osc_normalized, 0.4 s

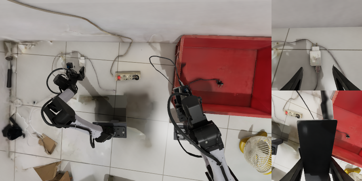R 227 -155 431, 26 14 -96, 30 -95 -6, 52. L 413 507 81, 75 -6 -66, -7 -100 1, 62. Camera 349 -30 1201, -8 12 -99, 0 -99 -12

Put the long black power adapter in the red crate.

[0.075, -0.293, 0.010, -0.087, -0.013, -0.023, 0.75, 0.000, 0.000, 0.000, 0.000, 0.000, 0.000, -0.33]
